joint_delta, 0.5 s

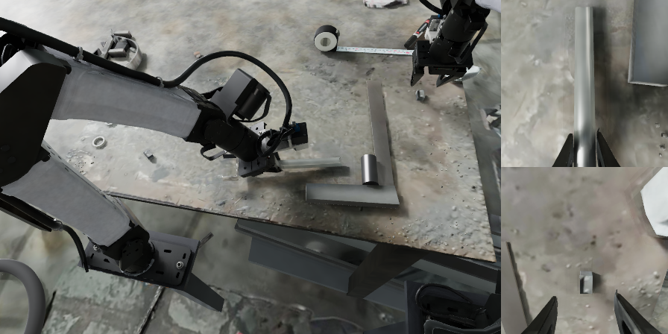R joints 8 139 123 -65 2 5, 502 -230 49, 15 0 -99, 5 -100 1, 50. L joints -34 90 38 -11 17 39, 241 75 29, 19 -49 -85, -97 -24 -8, 20. Camera -89 -3 574, 49 20 -85, 22 -97 -11

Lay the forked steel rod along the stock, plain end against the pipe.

R501500500500501502499 L481527514515553519480
